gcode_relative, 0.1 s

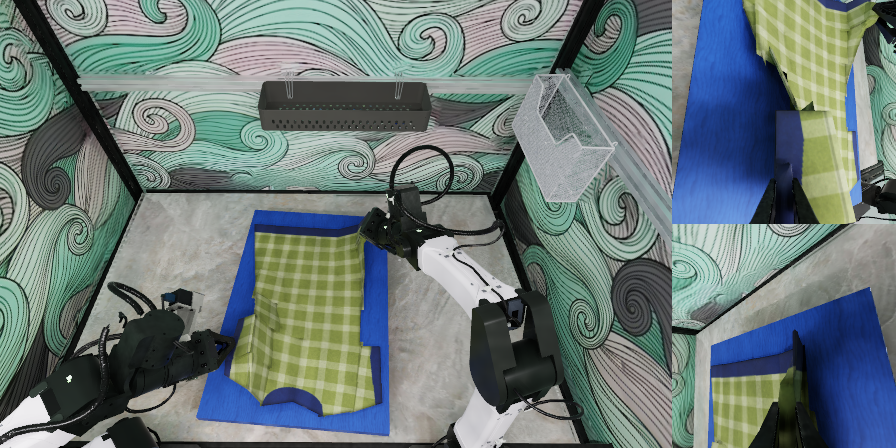R 456 -132 187, 66 40 -64, -14 -77 -62, 11. L 167 140 200, 55 -52 -66, -1 -79 61, 11. Camera -117 -55 885, 64 0 -77, 0 -100 1

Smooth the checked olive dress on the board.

T1 G91 G1 X0.2 Y-0.2 Z1.0 A0.0 B-0.1 C0.1 S0.0
T2 G91 G1 X0.0 Y0.0 Z0.9 A0.0 B-0.2 C0.1 S0.0
